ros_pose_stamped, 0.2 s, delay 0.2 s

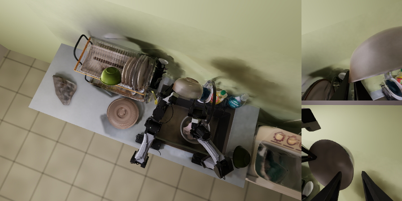R 289 32 542, 60 26 75, 8 -96 27, 48. L 322 194 561, 98 -16 14, -11 -94 -32, 10. Camera -6 209 1535, 21 7 -97, 33 -94 0
right_pose: {position: {x: 0.2886, y: 0.0325, z: 0.5417}, orientation: {x: 0.320, y: 0.142, z: 0.937, w: 0.008}}
right_gripper: {position: 0.0482}
left_pose: {position: {x: 0.3218, y: 0.1938, z: 0.5606}, orientation: {x: -0.634, y: 0.161, z: -0.753, w: 0.064}}
left_gripper: {position: 0.0105}

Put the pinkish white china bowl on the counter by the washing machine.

right_pose: {position: {x: 0.3122, y: 0.0368, z: 0.5632}, orientation: {x: 0.324, y: 0.141, z: 0.935, w: 0.003}}
right_gripper: {position: 0.0477}
left_pose: {position: {x: 0.3220, y: 0.1938, z: 0.5590}, orientation: {x: -0.637, y: 0.161, z: -0.751, w: 0.064}}
left_gripper: {position: 0.0000}
